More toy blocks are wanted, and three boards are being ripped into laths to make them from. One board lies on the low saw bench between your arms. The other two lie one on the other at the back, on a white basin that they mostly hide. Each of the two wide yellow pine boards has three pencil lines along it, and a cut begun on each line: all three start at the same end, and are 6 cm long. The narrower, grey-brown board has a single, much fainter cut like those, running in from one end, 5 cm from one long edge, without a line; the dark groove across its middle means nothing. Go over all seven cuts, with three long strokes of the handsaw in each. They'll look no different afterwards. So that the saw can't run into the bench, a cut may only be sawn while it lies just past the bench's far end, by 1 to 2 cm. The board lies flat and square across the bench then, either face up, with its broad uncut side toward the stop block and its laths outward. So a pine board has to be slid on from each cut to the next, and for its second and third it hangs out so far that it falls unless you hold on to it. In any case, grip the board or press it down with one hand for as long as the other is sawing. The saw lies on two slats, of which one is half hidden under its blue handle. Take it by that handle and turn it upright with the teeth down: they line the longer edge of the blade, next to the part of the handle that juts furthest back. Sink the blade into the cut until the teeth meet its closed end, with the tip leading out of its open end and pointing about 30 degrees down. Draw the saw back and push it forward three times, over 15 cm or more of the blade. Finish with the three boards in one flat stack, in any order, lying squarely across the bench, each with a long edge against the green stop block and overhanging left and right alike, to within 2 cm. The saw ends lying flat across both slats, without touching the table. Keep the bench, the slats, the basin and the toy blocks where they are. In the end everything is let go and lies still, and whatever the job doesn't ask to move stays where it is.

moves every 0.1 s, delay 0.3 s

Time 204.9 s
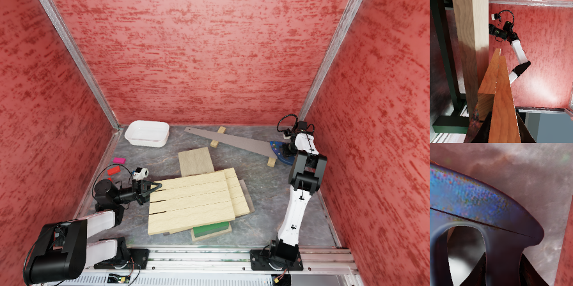C550 R604715408512595529598484510028 L446675337596500529498400506019

L495498509503493501490
L495499509503493501490
L495500509502493500490
L495499509502493500490
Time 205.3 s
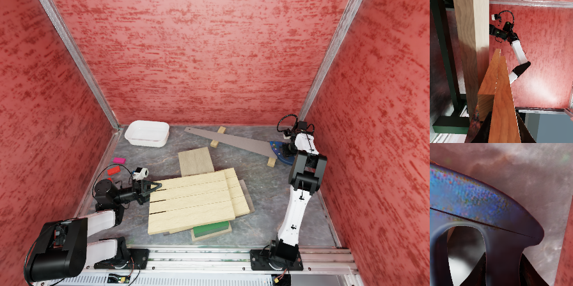C550 R604715408512595529598484510028 L446675338596500530498400506019

L496499508502494500490
L496499506502494500490
L497499505502495500490
hold
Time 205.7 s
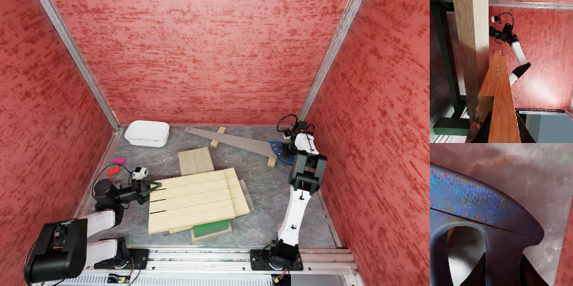C550 R604715408512595529598484510028 L445675338595500531498400506019

L502499496496502498490
L502499497496502498490
L502499497497502499490
L502499497497502499490
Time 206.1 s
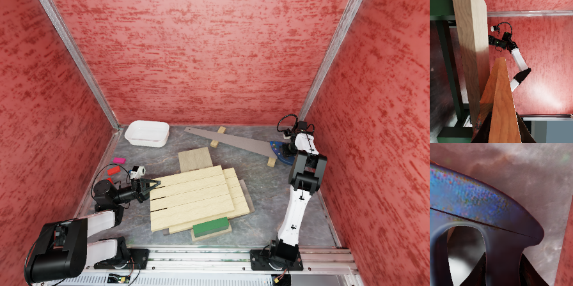C550 R604715408512595529598484510028 L444675341593500537500400501019

L502499496497503499490
L503499495497504499490
L503499495497504499490
L503499495497504499490
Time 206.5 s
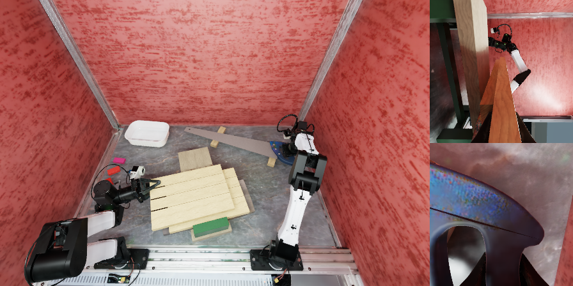C550 R604715408512595529598484510028 L444675341592500539499400501019

L503497494497503499490
L504496493496503498490
L505496489497503499490
L507498484496504499490
L508499481496505499490
L509500481497506499490
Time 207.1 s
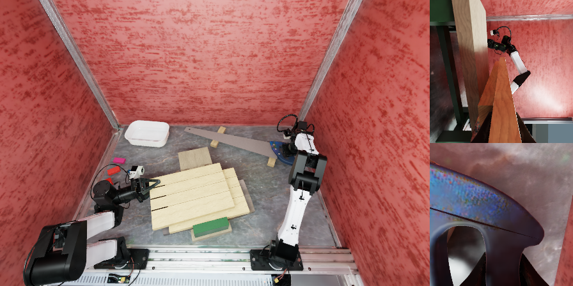C550 R604715408512595529598484510028 L443674342591499541500400499019

L508504485496507499490
L506508489495506499490
L505506491496506499490
L505504491496506499490
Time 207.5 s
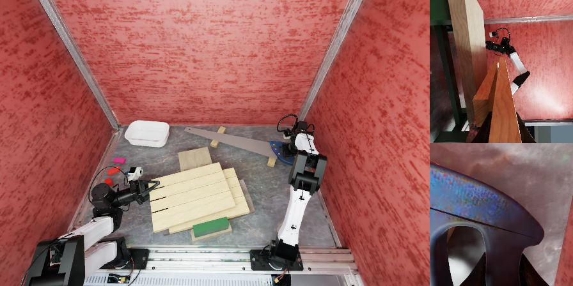C550 R604715408512595529598484510028 L444673339590499543500400498019

L505503491497506499490
L505502491498506499490
L505502491498506499490
L505502491498506499490
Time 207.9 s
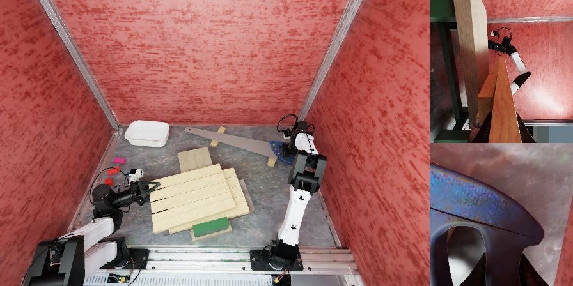C550 R604715408512595529598484510028 L444674339590500543500400500019

L505501491499506499490
L505500492499505499490
L505500493499505500490
L504500493499505500490
L503500495499504500490
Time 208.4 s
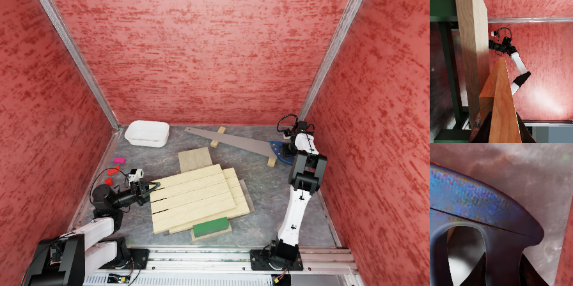C550 R604715408512595529598484510028 L444675339590500543500400501019

L501500497
hold
hold
hold
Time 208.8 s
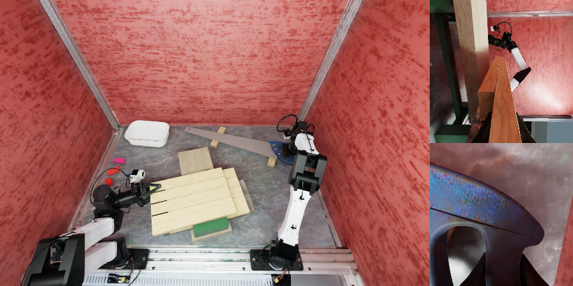C550 R604715408512595529598484510028 L445675337592500539499400501019

L500500501499499500527
L500500501499499500527
L500500501499500500523
L499503503
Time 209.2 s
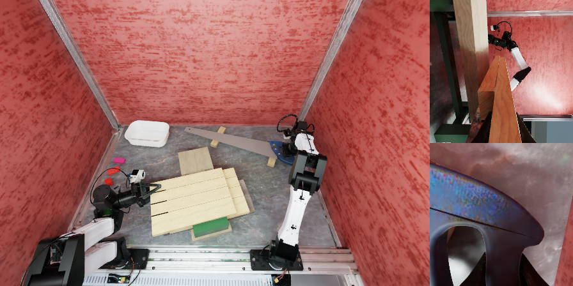C550 R604715408512595529598484510028 L445675337592500539499400501021

L498505504
L498506503
L499504503
L499502502
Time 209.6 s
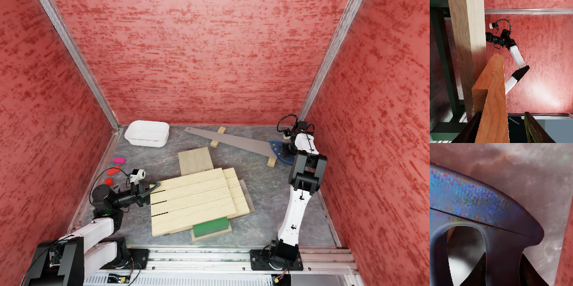C550 R604715408512595529598484510028 L445673336593499537499400502045

L499501502
hold
L494501497499498500500
L489501492498498499500
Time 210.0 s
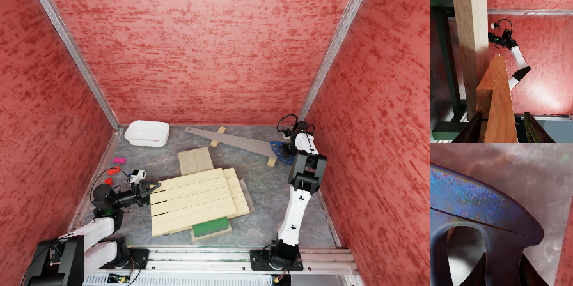C550 R604715408512595529598484510028 L445674336593500537499400503045

L476500487498494498500
L466501482497491498500
L468501484497490499500
L476499487499492500500
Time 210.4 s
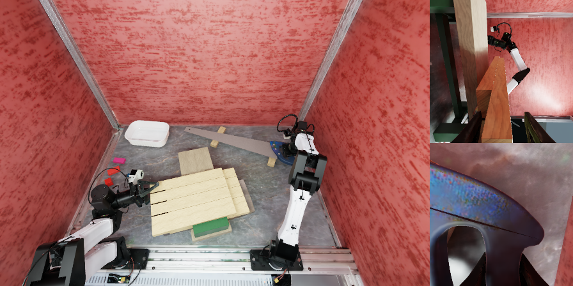C550 R604715408512595529598484510028 L443674337591500541499400501045

L490503490497497499467
L498508492494501497467
L502509494493502496482
L502507495494502497500
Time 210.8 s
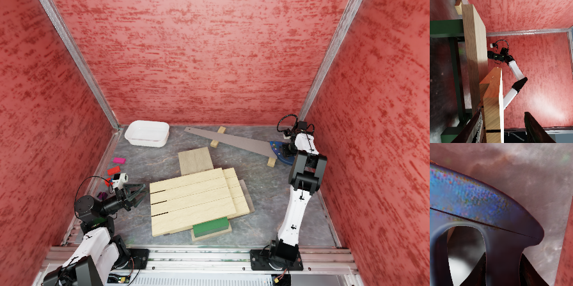C550 R604715408512595529598484510028 L432671334584499554501400496038

L502505496497501498500
L502504496
L503503498
L505500500
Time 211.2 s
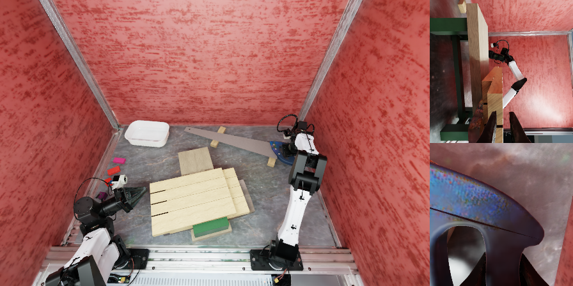C550 R604715408512595529598484510028 L431673334584499554499400500013

L511499501501503500500
L517500502500504499500
L520501503500505499500
L519500504501504500500
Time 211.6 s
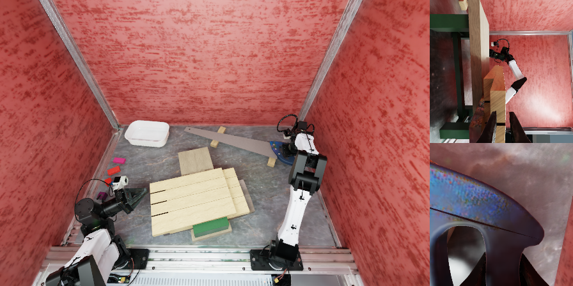C550 R604715408512595529598484510028 L432673333585499553498400501013

L521499502501506500500
L523497500502508501500
L524497500502509501500
L524496500503509501500
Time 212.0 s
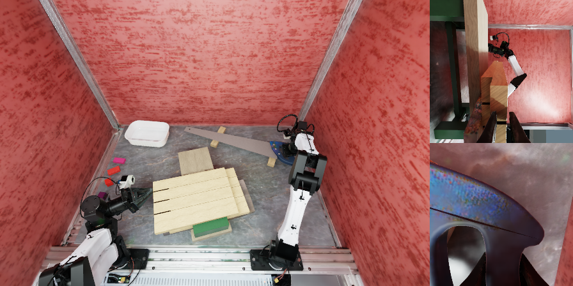C550 R604715408512595529598484510028 L438674333588498548497400503012

L520497499502508501500
L516496498503507501500
L510496498503505501500
L507495498503505501500
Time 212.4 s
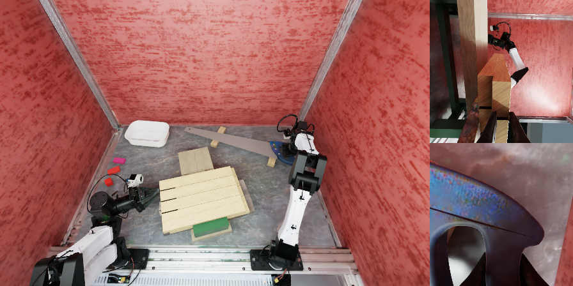C550 R604715408512595529598484510028 L445675333591499541497400505012

L506495497503504501500
L506496497503504501500
L506496497503504501500
L505496497503504501500
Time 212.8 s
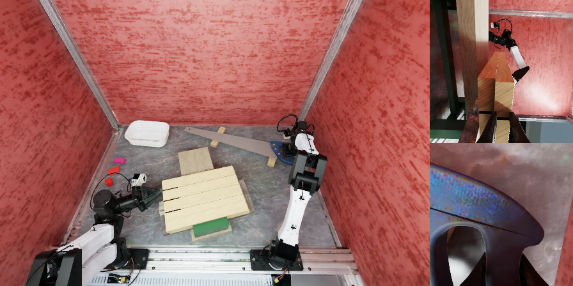C550 R604715408512595529598484510028 L447675333592499539497400506012

L504496497503504500500
L503497497502504500500
L503497497502503500500
L502497496
L501498497
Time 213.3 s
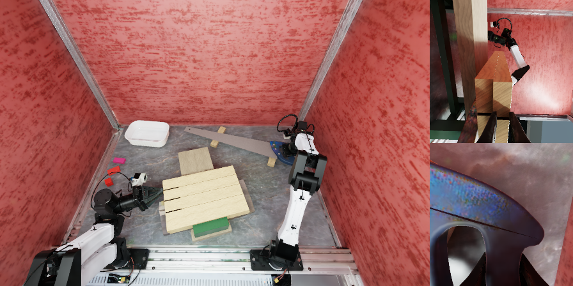C550 R604715408512595529598484510028 L448674333592499538497400504012

L501498497
hold
L499500502
L498500503
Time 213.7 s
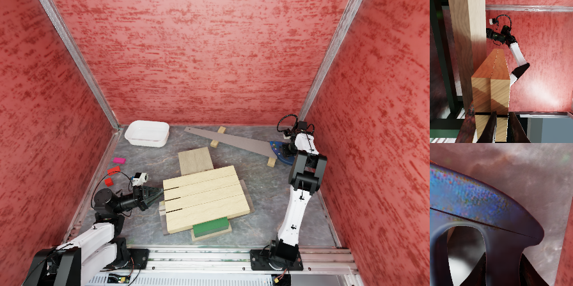C550 R604715408512595529598484510028 L448674332593499535497400503012

L498500503
L498500503
L498500503
L498500503
L498500503
L498500503
L499500502
R500500500500500500514 L498498503502500500500
R500500500500500500514 L496496504504501500500
R500500500500500500513 L491497513503502500500
R503495500 L486497520
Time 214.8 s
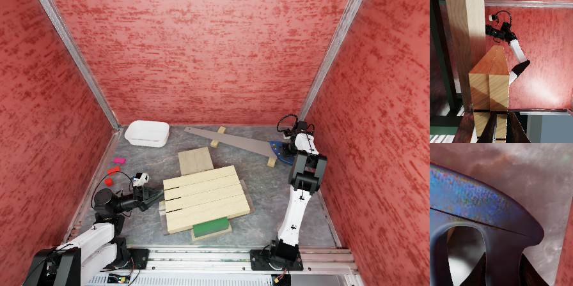C550 R604715408512595529598484510028 L449674331594499534497400503012

R503495498 L478496529501498500500
R503495498 L473495531500495500500
R502493495498500498500 L463492534500489501500
R500491491497500499500 L455492537498485500500
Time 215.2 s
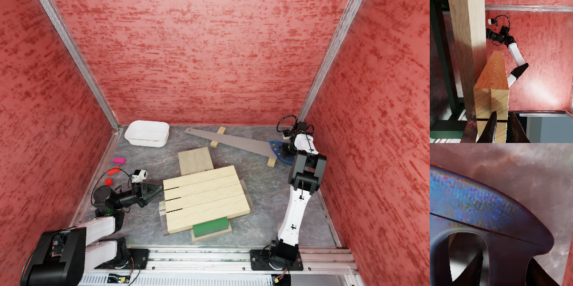C550 R603717409510595530599486510041 L446674337594498535497400503012

R499484487496499501500 L461494529498486500500
R497476484495499503500 L471498521497490499500
R496466478492498506500 L486503510496496499500
R495456475492498508500 L493505506496498499500
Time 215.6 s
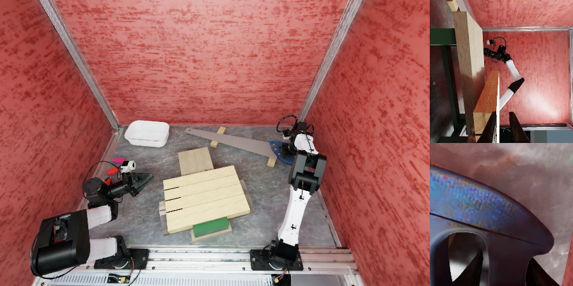C550 R603717409510595529599486510041 L433670349588497548497400499012

R497442478495497509500 L496505503496500499500
R501435479497498510500 L497506502496500499500
R507437490502498507500 L498505502496500499500
R511447499505499503500 L498505502496500499500
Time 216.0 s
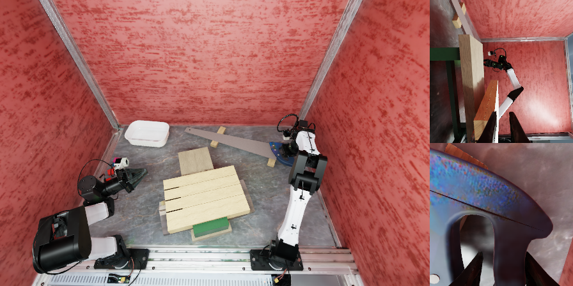C550 R601712403505598520599493512041 L428669352585497553498400499012

R508470498503499502500 L498505502497500499500
R503488497 L498504501
R501499496 L499502500
R503500498
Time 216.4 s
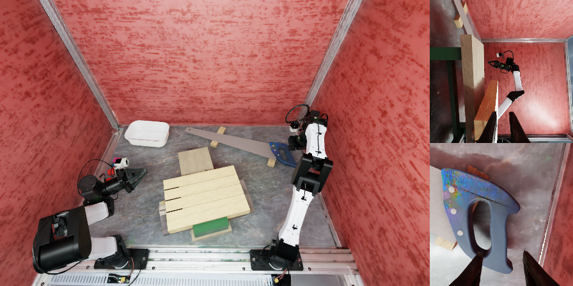C550 R604695402500597524599497511041 L428669353584498554497400501012

R504496501
R505493502503498500500
R505493503503499500500
R504495502
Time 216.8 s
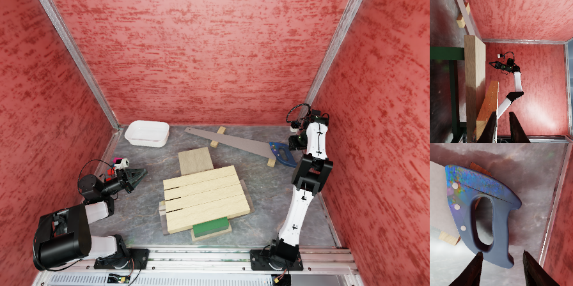C550 R603695401498598521599500511041 L428670353584498554496400503012

R502496502
hold
hold
hold
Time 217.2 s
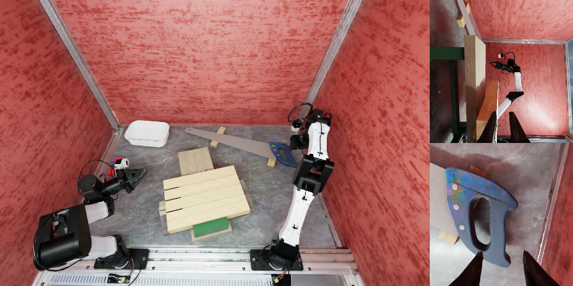C550 R604693401498597523599499512041 L428670353584498554496400503012

hold
hold
hold
hold
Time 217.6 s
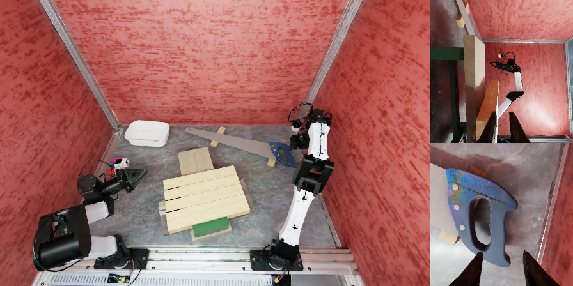C550 R604693401498597523599500513041 L428670353584498554496400502012

hold
hold
hold
hold
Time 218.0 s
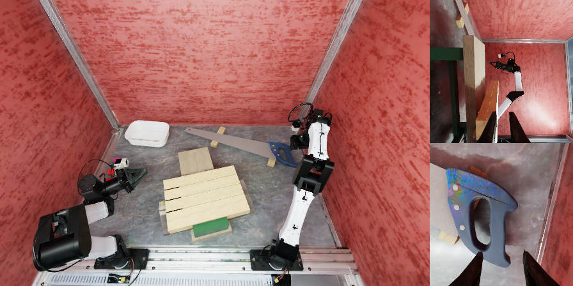C550 R604693401498597523599500513041 L428670353584498554497400502012

hold
hold
hold
hold
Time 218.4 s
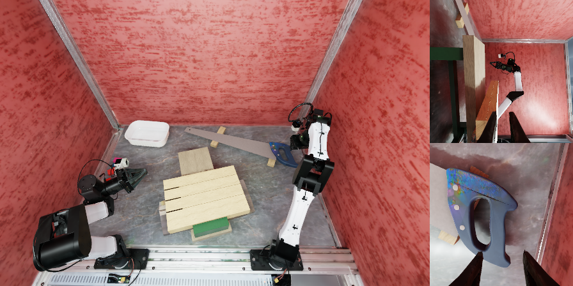C550 R604693401498597523599499513041 L428670353584498554497400502012

hold
hold
hold
hold
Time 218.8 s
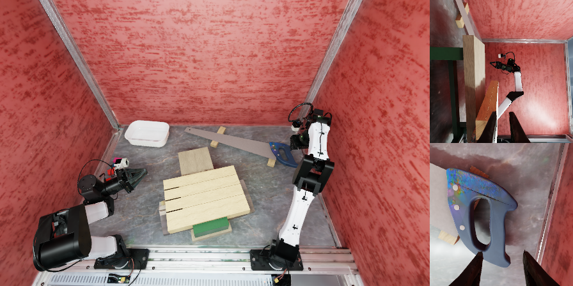C550 R604693401498597523599499513041 L428670353584498554496400502012

done
